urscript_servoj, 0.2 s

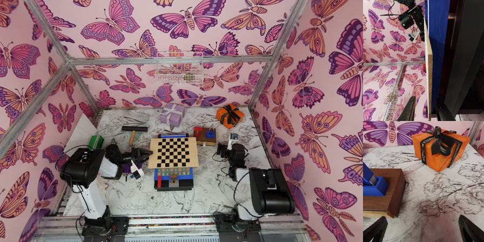R joints -1 88 21 38 1 2, 377 -320 77, 89 -5 -45, -7 -100 -3, 92. L joints -6 112 28 79 75 97, 302 113 120, 16 -99 -1, 4 1 -100, 27. Camera -93 -46 888, 63 -1 -78, -2 -100 -1
servoj([-0.0248, 1.5288, 0.3733, 0.6684, 0.0230, 0.0342]) # right
rq_move(0) # right
servoj([-0.0988, 1.9630, 0.4915, 1.3823, 1.3161, 1.6975]) # left
rq_move(180) # left

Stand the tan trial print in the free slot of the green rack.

servoj([-0.1115, 1.9639, 0.4857, 1.3762, 1.2863, 1.6762]) # left
rq_move(182) # left
